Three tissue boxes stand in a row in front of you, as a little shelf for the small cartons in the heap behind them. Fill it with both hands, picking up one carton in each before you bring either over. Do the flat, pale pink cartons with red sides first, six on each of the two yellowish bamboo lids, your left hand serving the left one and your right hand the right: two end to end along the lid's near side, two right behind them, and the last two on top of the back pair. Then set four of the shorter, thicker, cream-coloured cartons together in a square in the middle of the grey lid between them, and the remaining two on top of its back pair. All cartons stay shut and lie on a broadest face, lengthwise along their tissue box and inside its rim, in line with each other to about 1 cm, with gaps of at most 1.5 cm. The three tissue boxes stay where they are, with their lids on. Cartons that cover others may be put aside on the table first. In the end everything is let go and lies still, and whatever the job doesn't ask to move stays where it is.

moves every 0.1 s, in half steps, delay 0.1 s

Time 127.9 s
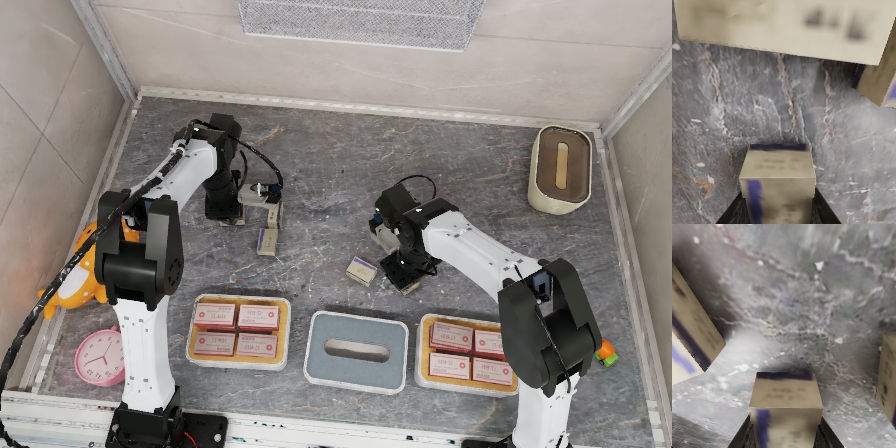C563 R542726331502600498583499556035 L452726366500600500507500400036

R497374494500456502490 L506390499504504500490
R483360490507412505490 L521376468506508499490
R479364470509376507490 L535372428506514499490
R478388442504366504490 L550390382504518500490
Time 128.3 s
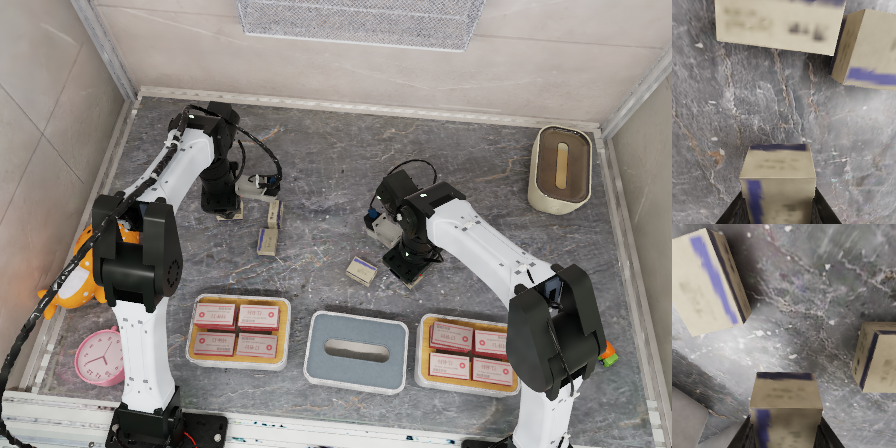C563 R541712330501600500563500578035 L453714364500600500505500400036

R477412432500370500490 L562416363502520500490
R487438451500410500490 L562446359500518500490
R495456472500446500490 L558462365502516500490
R501466488502472502490 L549466388504510498490
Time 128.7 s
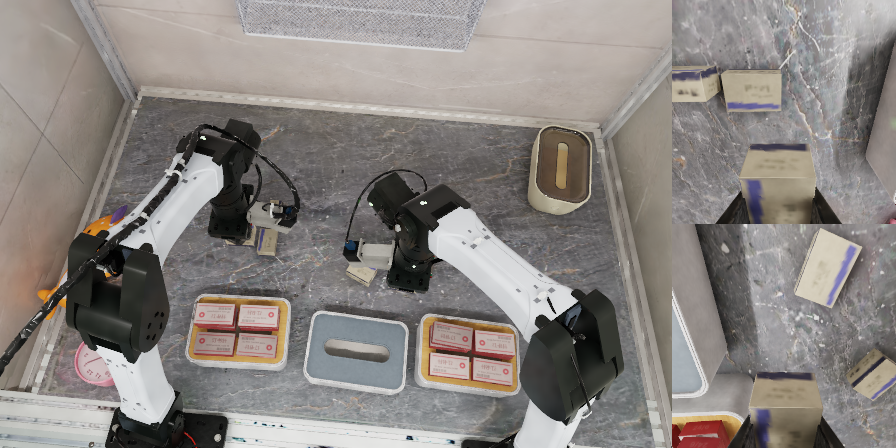C563 R538705323502600498517501598035 L464706341500600498491498400036

R499468494504484504490 L541460411508504497490
R500468496504490504490 L523464455510498497490
R500468496504494504490 L510474479506496497490
R498470498504496504490 L501482494504494498490
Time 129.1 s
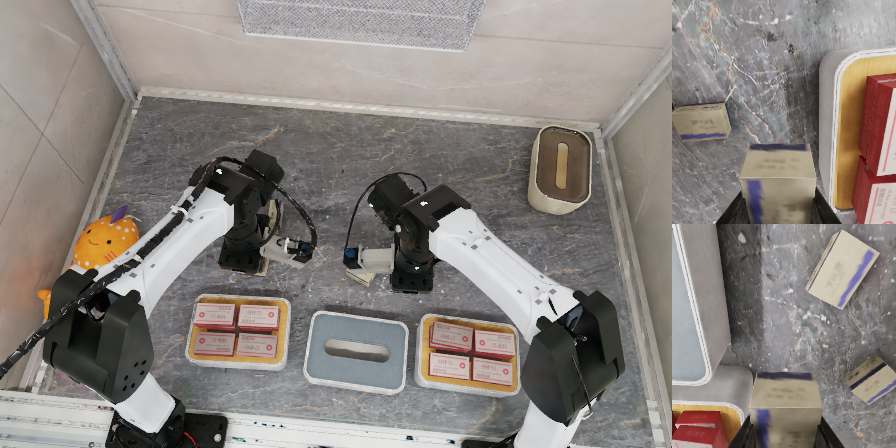C563 R538704322502600498511502599035 L469703330501600500487500401036

R498476500504498504490 L499484494
R498488498 L499484494
L499484494
R498504498 L500486496
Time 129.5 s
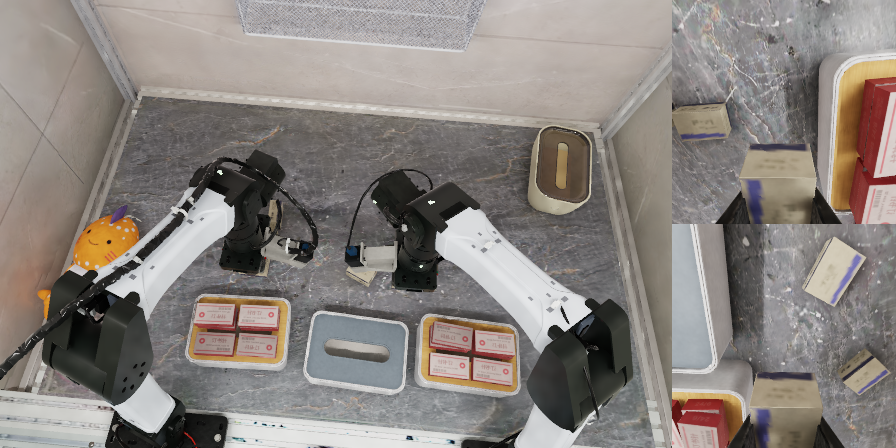C563 R538700322501600500510499599035 L469702330501600500489500401036

R498504498 L500488496
R498504500 L500492498
R498504500
R498504500
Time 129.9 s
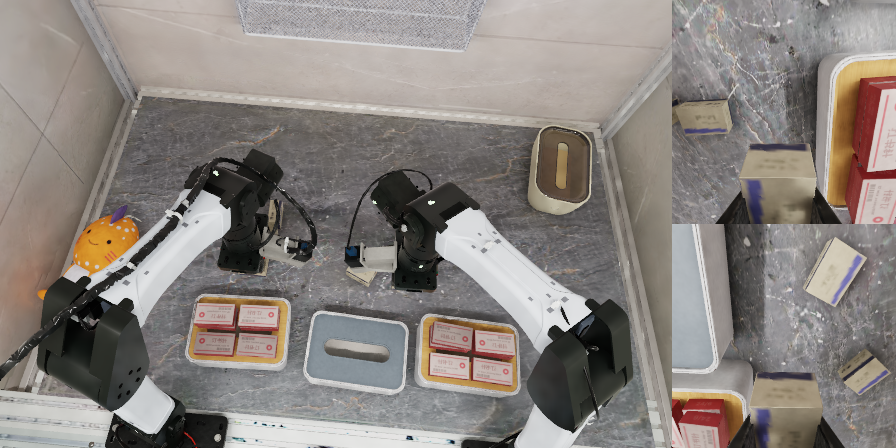C563 R538700322501600500510499599035 L469701330501600501490501401036

R498504500
R498504500
R500504500
R500504500
R500504500
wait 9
R492502481
R484498461
R468494425500502500490
R455482400504506502490
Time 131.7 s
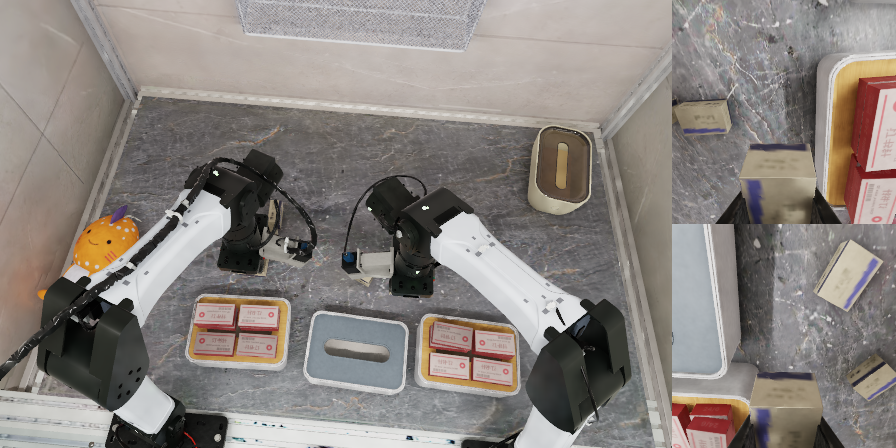C563 R536703317503600497509502600035 L469701330501600501490501401036

R447472383506508503490
R445472379508512503490
R455494396506516503490
R465514415504518502490
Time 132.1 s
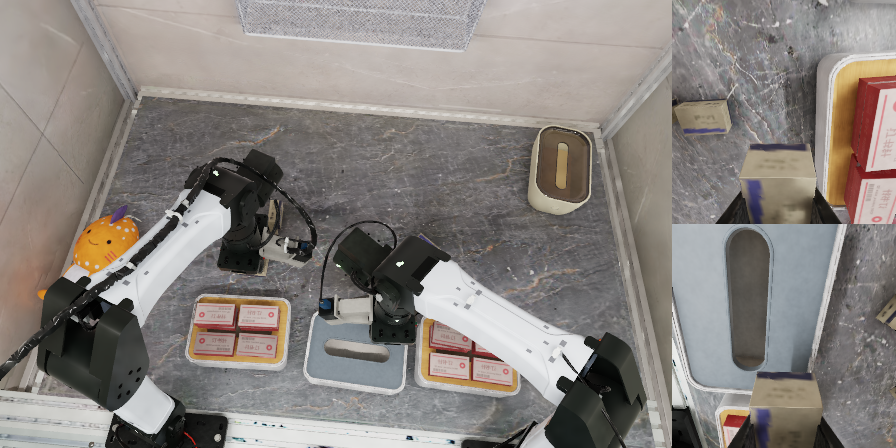C563 R526701296503600499507501600035 L469701330501600501490501401036

R478528446504518502490
R483532468504516504490
R487528487507512505490
R490526497507508507490
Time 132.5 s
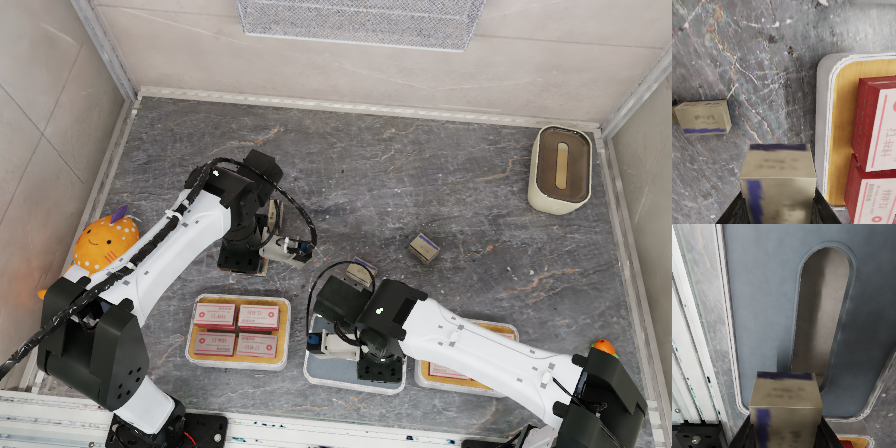C563 R524708287505600497512502599035 L469701330501600501490501401036

R490518503507506507490
R490512505507504507490
R490502505507502505490
R492498505505502506490
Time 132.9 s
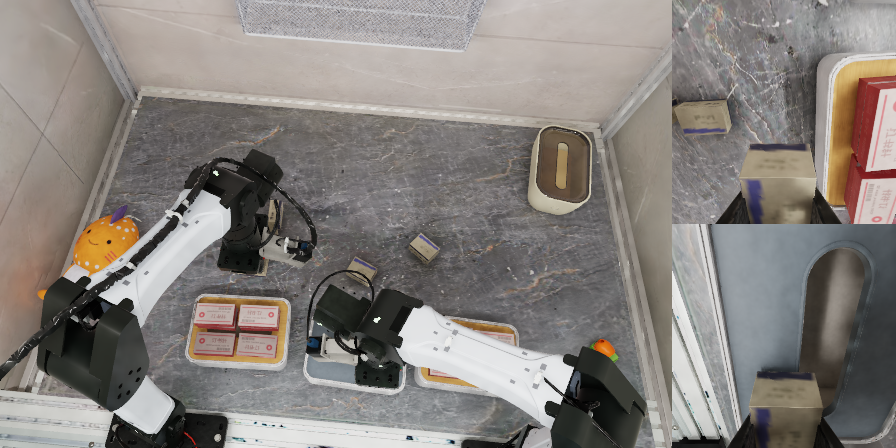C563 R523711287503600499514501599035 L469701330501600501490501401036

R496496504
R498496502
R500496502
R500496502
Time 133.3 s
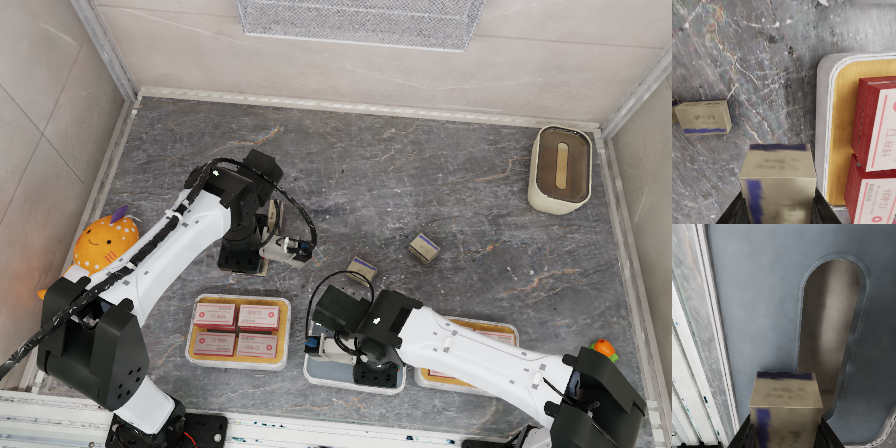C563 R523712287502600499514501599035 L469701330501600501490501401036

R502496502
R502496502
R502496500502500500514
R500496502502500500509
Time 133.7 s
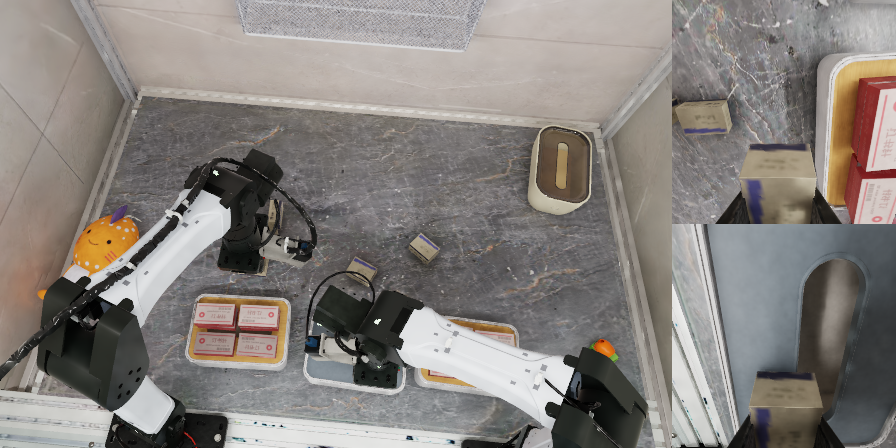C563 R523712287502600499515500599037 L469701330501600501490501401036

R500496502502500500507
R500496502
R500496502
hold
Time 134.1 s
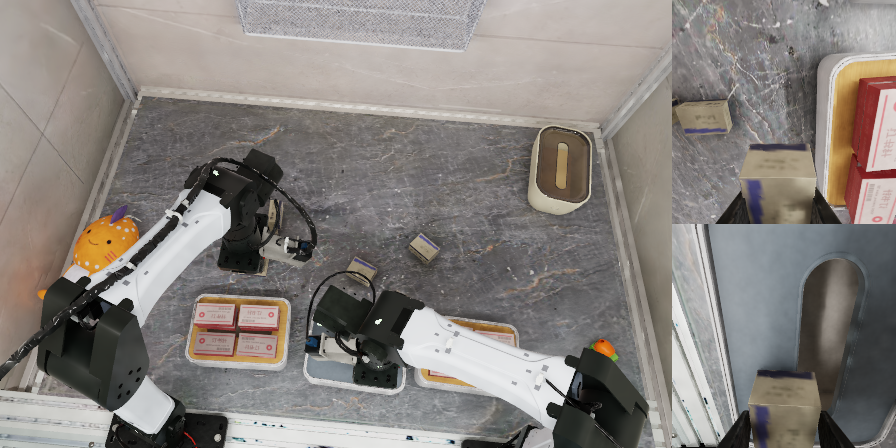C563 R523711287502600500515500599044 L469701330501600501490501401036

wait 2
R504474498
R508452495498500496500
R532432501500504500500 L513498487502502500490
R555422506502508502500 L525496473502502498490
R607442525500518500529 L549490447
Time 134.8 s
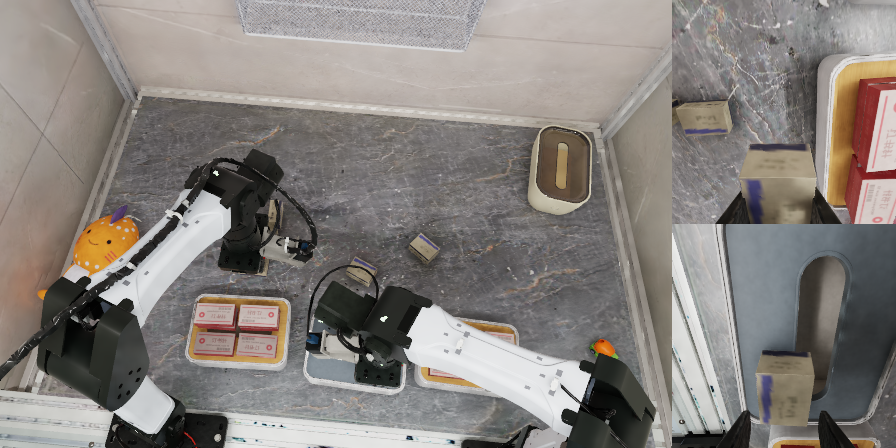C563 R525703287500600501516499599044 L471701329502600501488502401036

R644466545498528496529 L564486423
R655498574493534495514 L578480399500498500490
R644516589491532493500 L583480389498496500490
R613528615493530495500 L584484381496492504490
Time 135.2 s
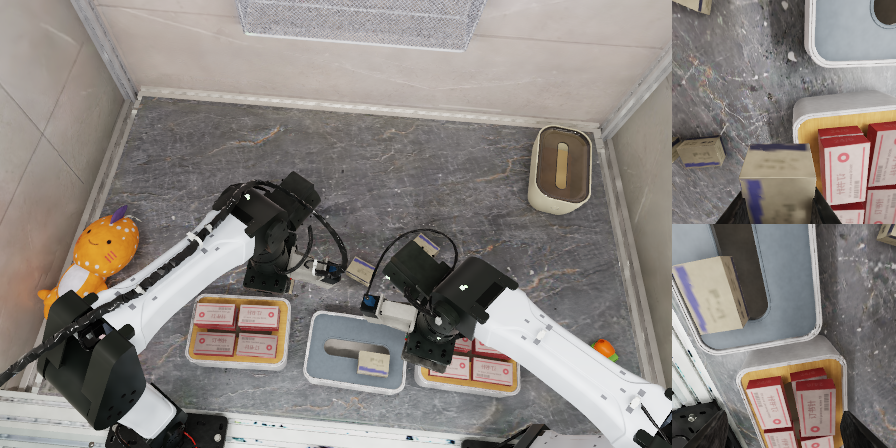C563 R548697299499600502540498592073 L486698316504600503482504402036

R590536629494530497500 L584486379496490504490
R556542653498530498500 L579496393498488504490
R536542669502532502500 L577508409500486504490
R502546673504530502500 L556534436499484506490
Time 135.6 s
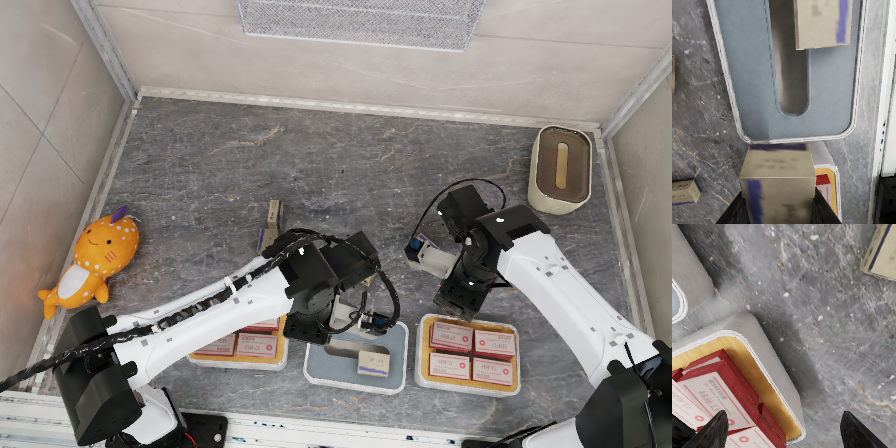C563 R561702321502600498559500581073 L501696297505600501479502402036

R480550671504532502500 L542552455501486506490
R457550641502528502500 L524556477502486504490
R447548608500526502500 L511560487502490504490
R463534554496518500500 L501558494502492504490
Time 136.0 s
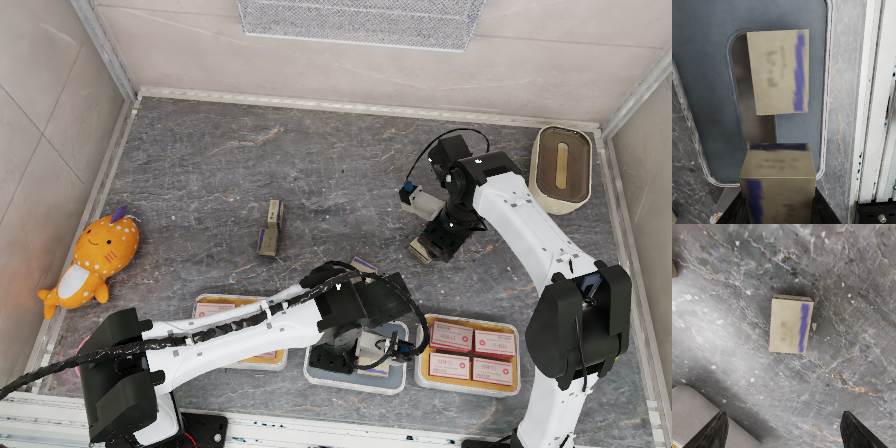C563 R557709347501600503570498572073 L507703290503600500483501401036

R478524518494510501500 L500552498502496504490
R496518496492506499500 L500542502
R502516496492504499500 L500534502
R500516500494502501500 L498528500
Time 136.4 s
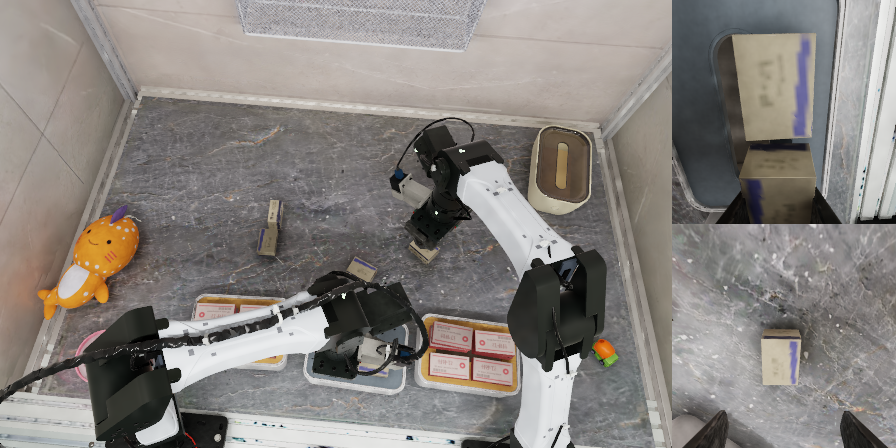C563 R554709348501600502572498569073 L508708290503600500484501401036

R498516502 L496524498
R498518502 L494520499
R500516500 L492518497503498506490
R500508500 L490518497503498506490
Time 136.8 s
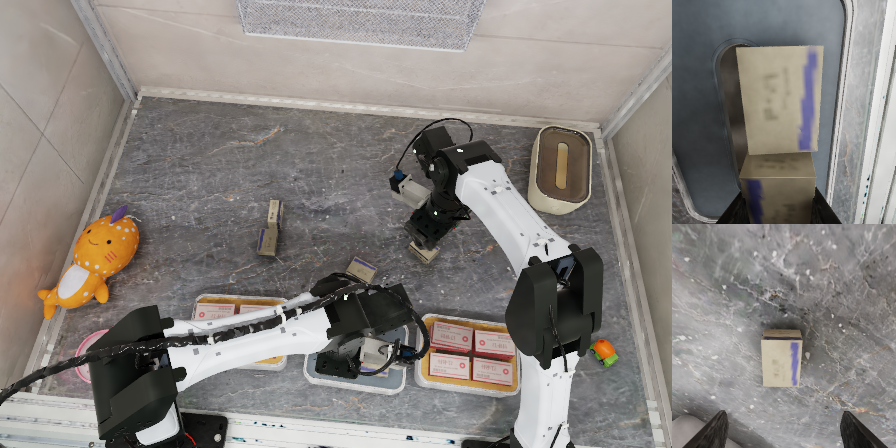C563 R554711349501600500572499569073 L509709290504600501485501401036

L488516497503498506490
L488516497501500508490
L490512499503500506490
L494508501502500504514
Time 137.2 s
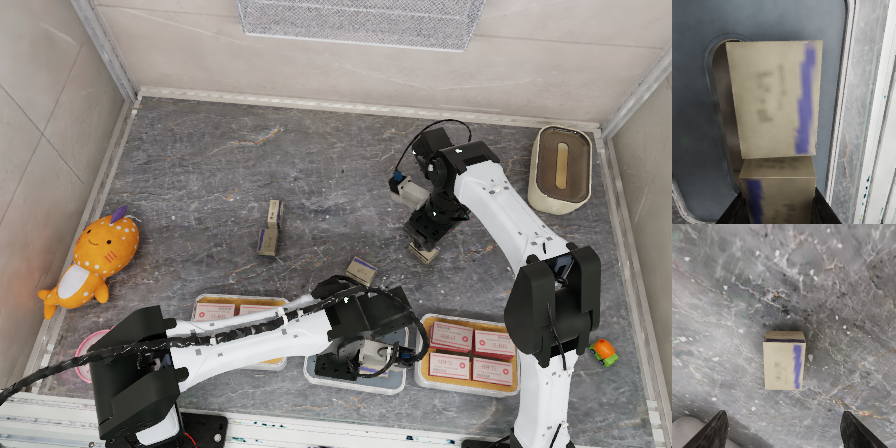C563 R554712348501600500572500569073 L508710290502600501485501401036

L494504501502500502510
L498500502500500502507
hold
hold
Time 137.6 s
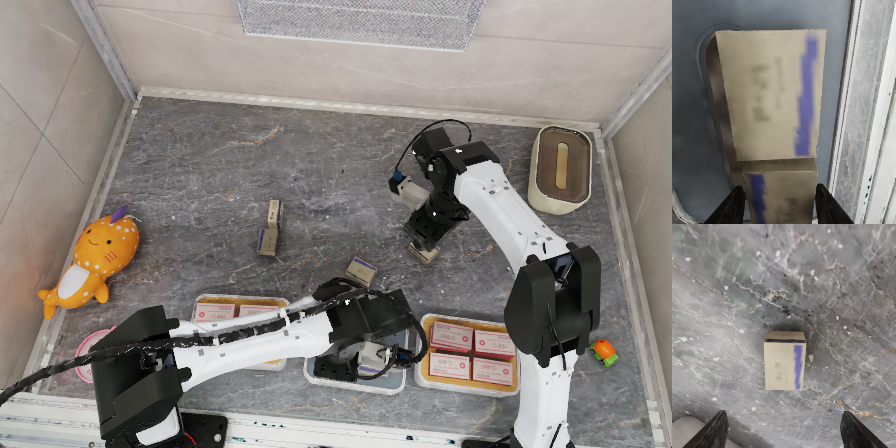C563 R554712348501600500572500569073 L508711290501600501485502401045

hold
L494474499
L490450497500502502500
L482428524502480498500
L475412551503458494500
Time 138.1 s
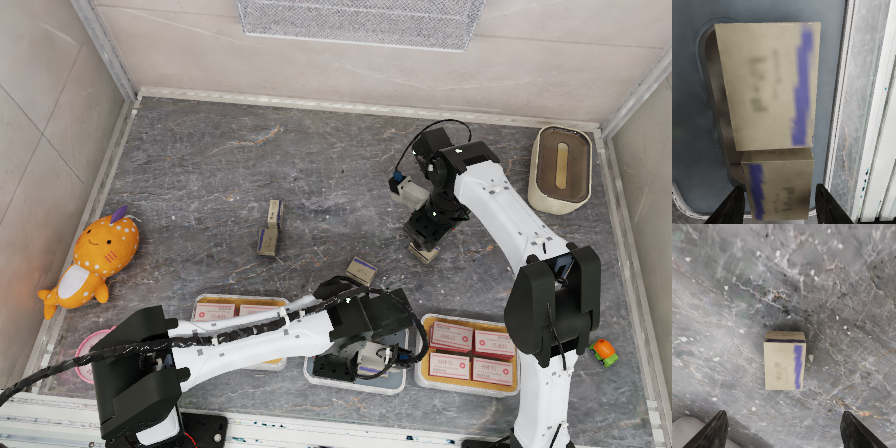C563 R554712348501600500572500569073 L507708290500600501486501401045

L446438594504422496528
L421468629502396498528
L406500643498380498515
L408514642500374498500
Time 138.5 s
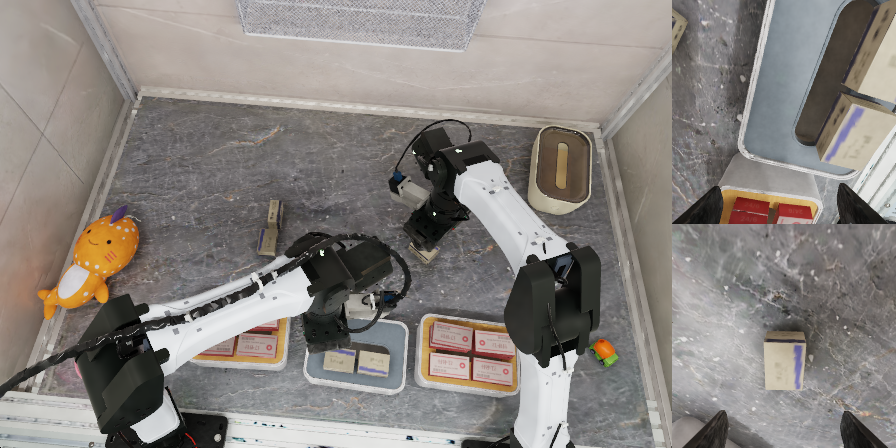C563 R554712348501600500572500569073 L497702309500600502533502406072

L416526642500374498500
L425534643500376498500
L430532652502380496500
L430526656506384495500
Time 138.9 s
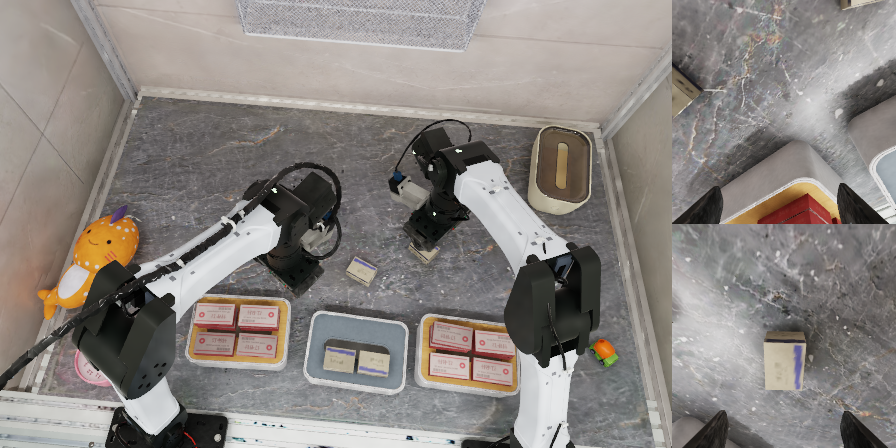C563 R553712348501600500572500569073 L482708331497600499584502445072

L438518637506406495500
L446514616506424495500
L471506569504454498500
L489498533504476498500
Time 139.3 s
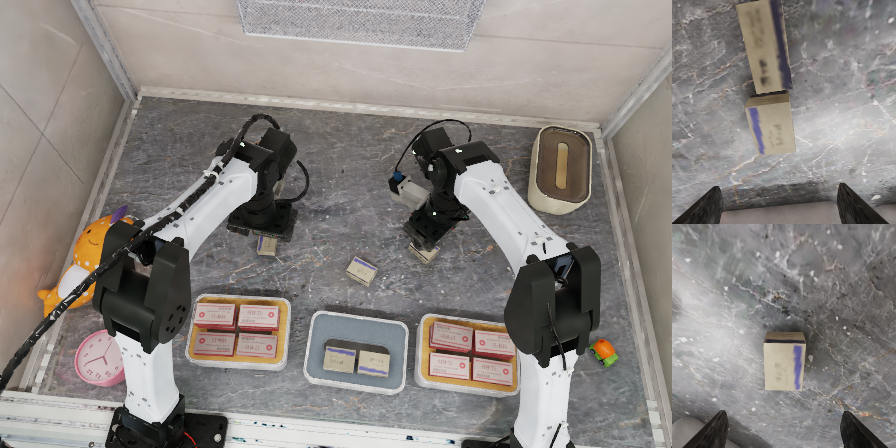C563 R553712348500600500572500569073 L472712351498600500599502486072

L499494510502490498500
L502494504
L502492504
L502492504
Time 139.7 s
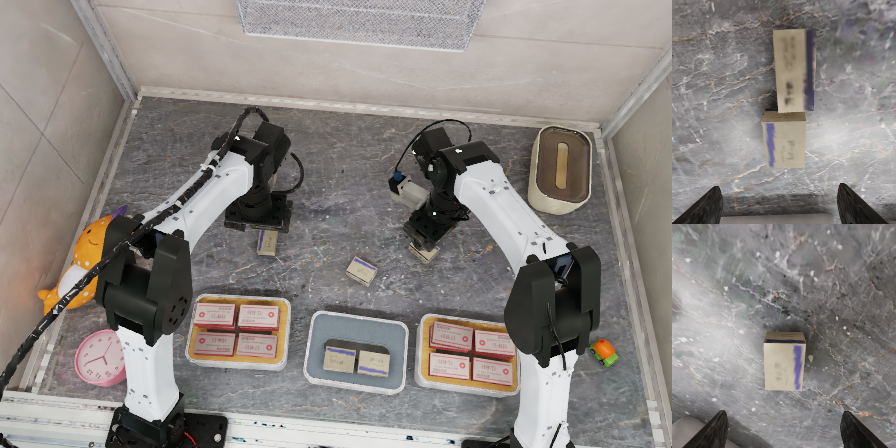C563 R553712348500600500572500569073 L471712352498600500600502490072

L502492504
L502494504
L500496502
hold
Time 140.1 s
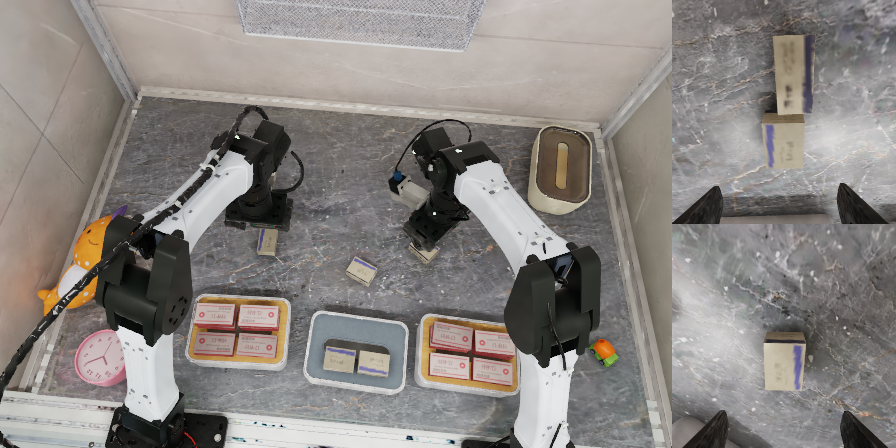C563 R553712348500600500572500569073 L472712353499600501600501491072

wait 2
R500510502502500500490 L502510500502500500491
R498520504502500500490 L504518500504502500491
R500540502502500500495 L502538498504500500494
R502556496 L501556494500500500500
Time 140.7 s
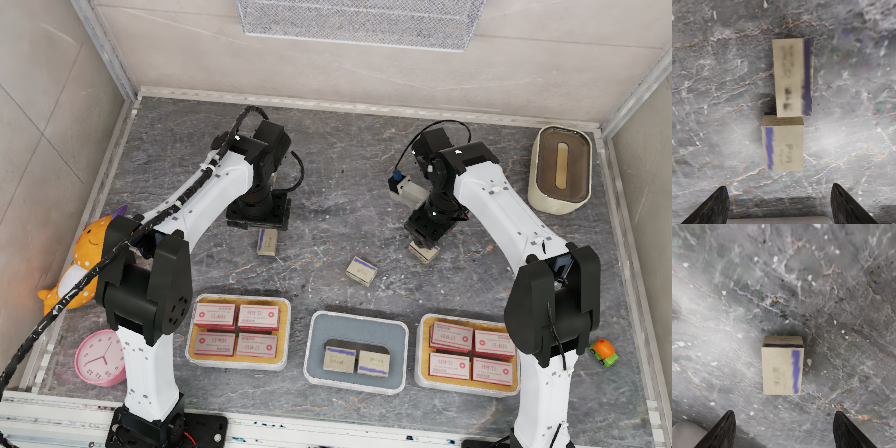C563 R553713349500600501572499569063 L471714353499600501600501491064

R504564496498500498500 L503560494
R502560500 L506560499
R501552506 L506558501
R500552502 L506554503500500500500
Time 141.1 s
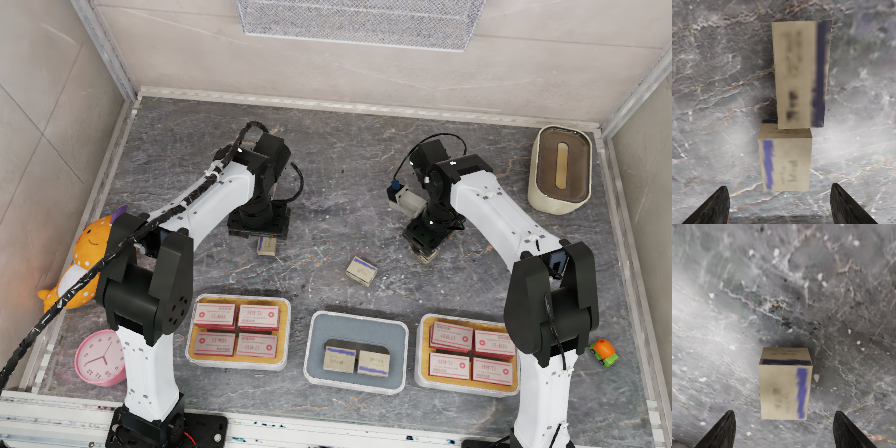C563 R553721349500600501572499569063 L471720352499600501600501491064

R502544500 L506542503
R502534498 L504534500
R502526496 L504528496
R503522494 L501524492
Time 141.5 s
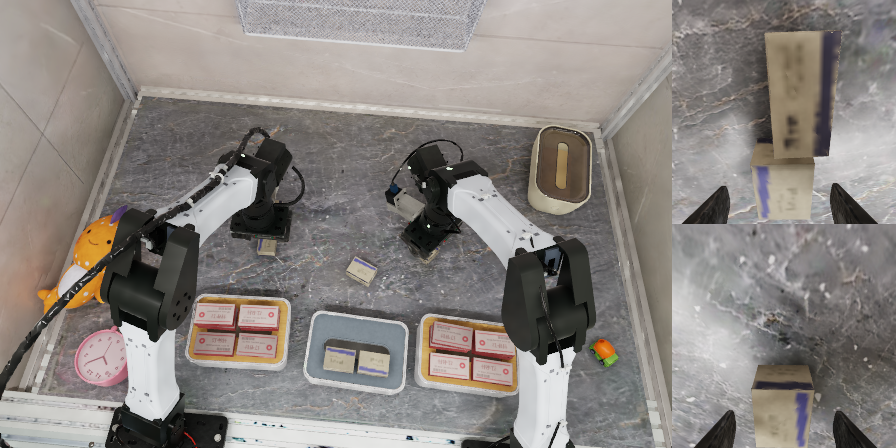C563 R553724350500600502572499569063 L472724353499600502600501492064

R505522491494500497500 L501524492
R505522489494500497500 L501522490
R505520489494500497486 L501522490496500500486
R505516491496500498486 L501522490496500502486
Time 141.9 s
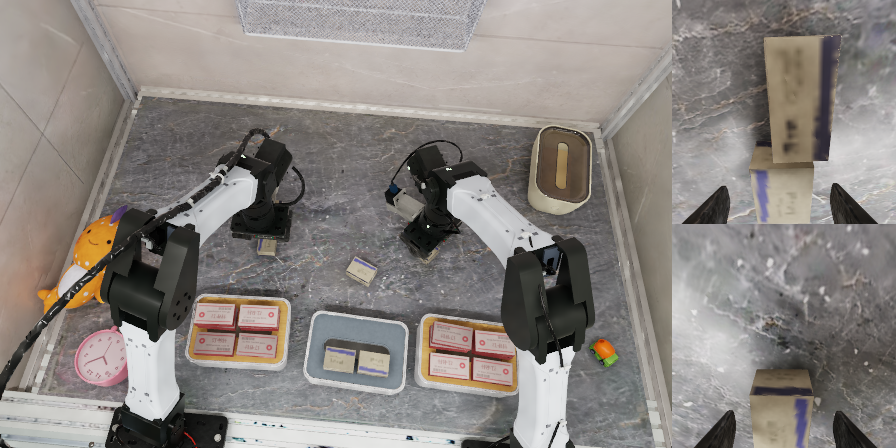C563 R553725349500600501572499569057 L472724353499600503600501492057

R505510493498500498493 L501518492496500500493
R502504498 L502510496
hold
hold
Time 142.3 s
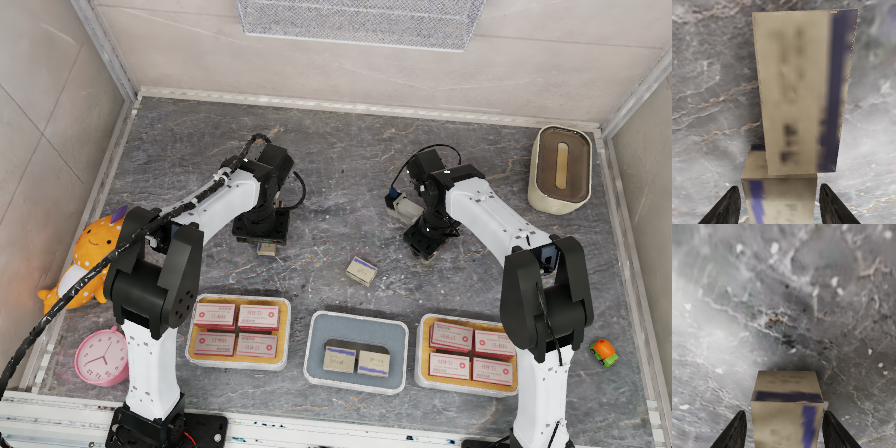C563 R553727348500600500572500569050 L472726352499600501600501492050

R500500502500502500470 L500500500500500500470
R500500500500500500470 L498500498500500500470
R500500500500500500484 L498500498500500500484
R500500500500500500484 L498500498500500500485
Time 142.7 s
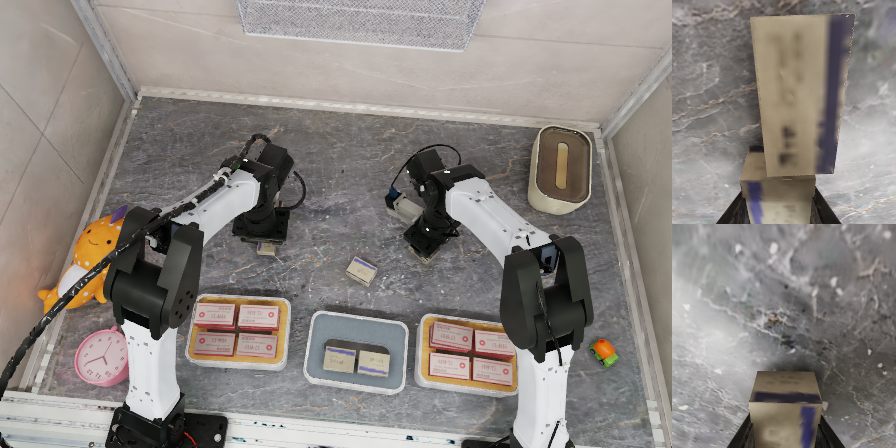C563 R554727348501600500572500569036 L472726352499600501600501492035

R500500500500500500484 L498500498500500500485
L498500498500500500485
R503480492496500498490 L495482486494500503490
R506462481492500497490 L489464475490500505490
R501424488496492498490 L492420485494516503490
R494390499504486502490 L498380496502532500490
R472376467506456503490 L503366492510576497490
R454372424504430502490 L499372472510614495490
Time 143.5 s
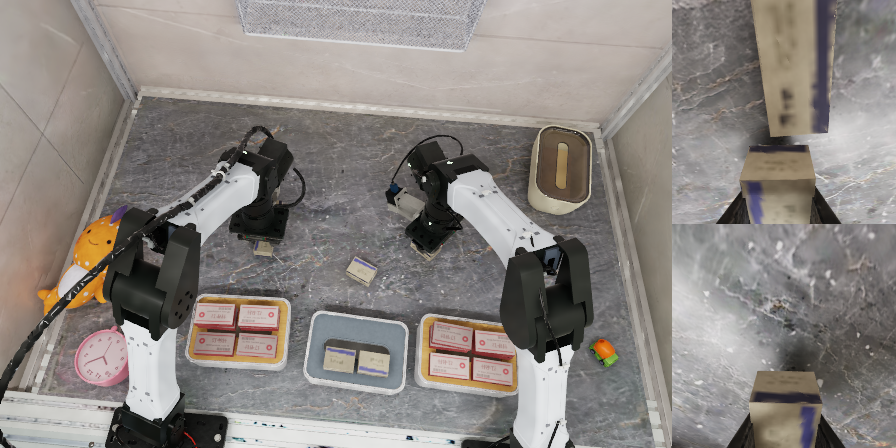C563 R553718348501600499569500572036 L472717351498600499598501480035

R433390380502406500490 L492402441506642499490
R423414357500396500490 L490430429502656502490
R438442370498412500490 L489454419500664502490
R453454394498430500490 L489462417500666502490
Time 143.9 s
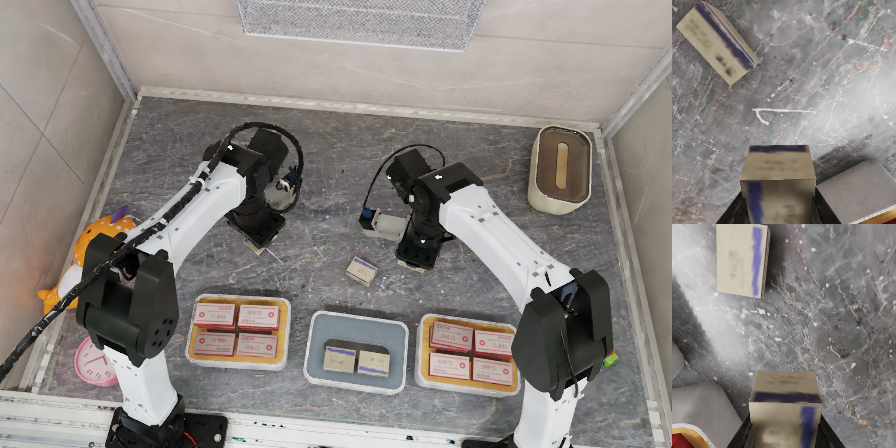C563 R541705329502600500529500596036 L470707342499600501563501422035

R476464440500458502490 L492460422502650500490
R493472469502476502490 L495456430504634498490
R502476484502488502490 L499462456504592496490
R505478487502492502490 L499472476504556496490
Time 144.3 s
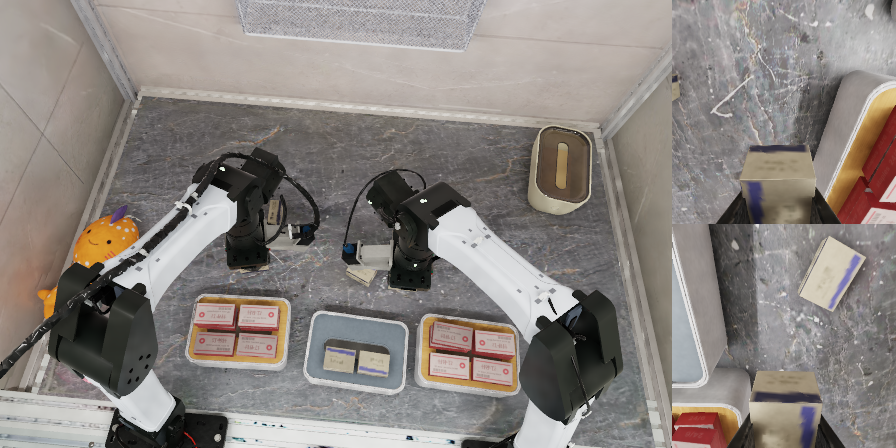C563 R538704323502600499513501599036 L469703331499600501502501400035

R503476488502494504490 L501482490502530496490
R503476488502496504490 L501486492502516496490
R503478490 L503482494502510496490
R501486492 L504482496502506496490
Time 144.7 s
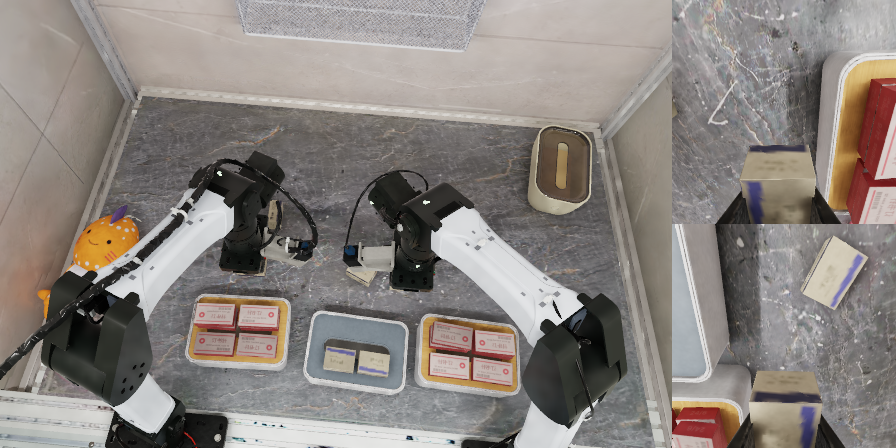C563 R538701323501600501512499599036 L468703330499600500491500400035

R499496494 L504482496502504496490
R498504496 L504486498
R498504498 L504490500
R496502498 L502494502
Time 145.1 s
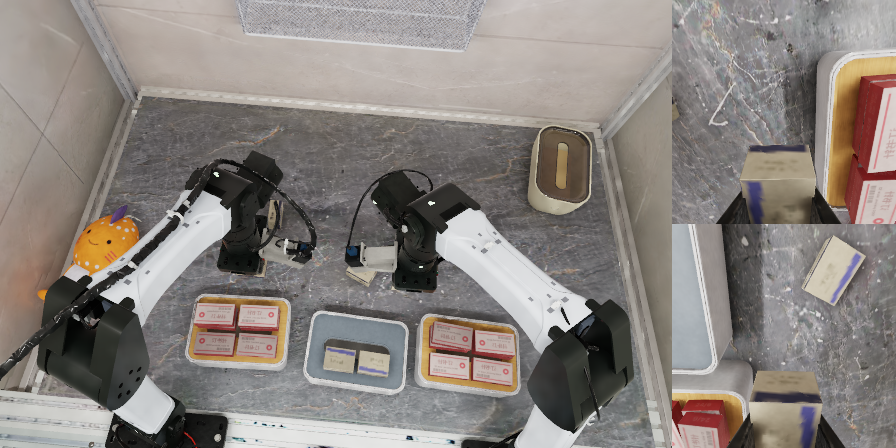C563 R538700322501600501511499599036 L469701329501600501489501401035

R496502498 L502494504
R498502500 L502496504
L502496504
hold
